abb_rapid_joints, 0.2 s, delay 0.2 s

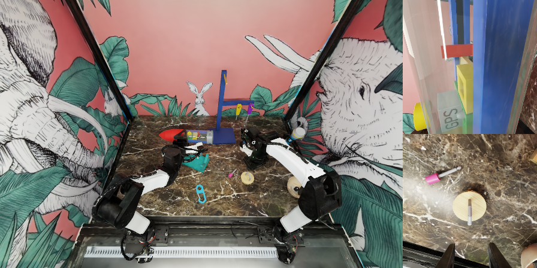R joints 22 93 79 -74 0 -4, 277 -198 138, 3 0 -100, 43 -90 1, 35. L joints -26 88 37 47 -16 83, 417 139 207, 97 -20 -9, -11 -8 -99, 71. Camera -106 52 886, 62 0 -78, 0 -100 0
T_ROB_R: MoveAbsJ [22.0,93.1,78.6,-73.8,0.3,-4.0], vmax, fine, tool0;
T_ROB_R: g_MoveTo 35.4;
T_ROB_L: MoveAbsJ [-26.0,88.3,36.7,46.9,-16.1,83.0], vmax, fine, tool0;
T_ROB_L: g_MoveTo 70.6;

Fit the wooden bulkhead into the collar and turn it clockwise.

T_ROB_R: MoveAbsJ [21.8,92.8,75.7,-72.6,0.1,-3.7], vmax, fine, tool0;
T_ROB_R: g_MoveTo 34.2;
T_ROB_L: g_MoveTo 29.8;
